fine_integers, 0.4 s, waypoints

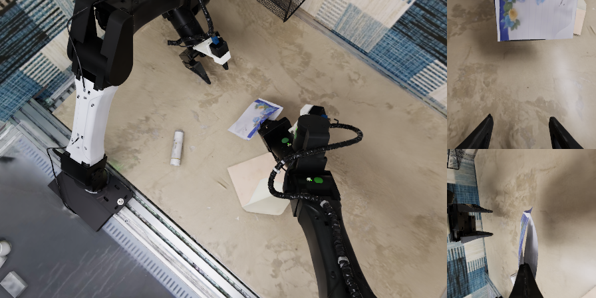R 374 54 109, 34 70 -63, -8 -64 -76, 0. L 414 247 71, -11 -74 -66, -99 10 4, 60. Camera 142 -2 771, 17 14 -98, 64 -77 1
37351,5353,10852,-22543,2675,-3514,47,41403,24656,7113,16247,-17660,6837,5997

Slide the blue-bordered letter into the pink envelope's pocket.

34420,1043,13877,-21815,3918,-5373,0,39060,19021,8592,15997,-17956,7059,5970
